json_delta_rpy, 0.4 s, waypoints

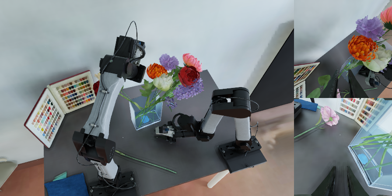R 176 53 31, 36 83 -42, 92 -24 31, 28. L 323 102 341, 49 -38 -78, -64 -77 -2, 25. Camera -248 223 1001, 55 -16 -82, -28 -96 0

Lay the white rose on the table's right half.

{"right": {"position": {"x": 6.7, "y": -37.7, "z": 33.6}, "rotation": {"roll": 9.9, "pitch": 1.0, "yaw": 15.0}}, "left": {"position": {"x": -40.3, "y": -11.0, "z": -40.0}, "rotation": {"roll": -5.9, "pitch": -2.2, "yaw": -10.5}, "grip": 0.26}}
